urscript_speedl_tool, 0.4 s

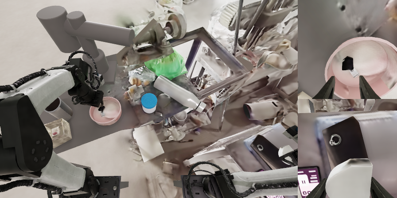R 577 597 90, -5 98 21, 94 -2 33, 67. L -251 547 315, 5 99 15, 98 -2 -21, 39. Camera 623, -1 85 53, 100 1 0

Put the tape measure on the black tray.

speedl(in_tool([-0.009, 0.003, 0.030, 0.00, 0.00, 0.00]), a=5) # right
rq_move(102) # right
speedl(in_tool([0.000, 0.000, 0.000, 0.00, 0.00, 0.00]), a=5) # left
rq_move(147) # left
